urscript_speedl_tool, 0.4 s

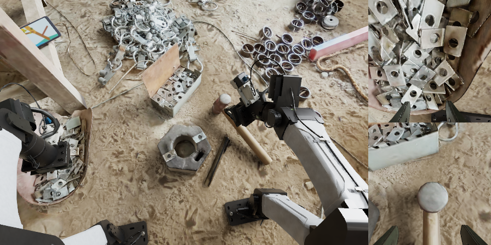R 172 565 316, -42 72 55, 80 1 60, 70. L -357 567 115, -8 99 -8, 97 10 22, 43. Camera 682, 0 91 41, 100 0 0

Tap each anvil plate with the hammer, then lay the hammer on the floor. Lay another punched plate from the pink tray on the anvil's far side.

speedl(in_tool([0.001, -0.003, 0.001, 0.01, 0.00, -0.01]), a=5) # right
rq_move(61) # right
speedl(in_tool([0.003, -0.057, 0.049, 0.00, -0.01, -0.11]), a=5) # left
rq_move(133) # left
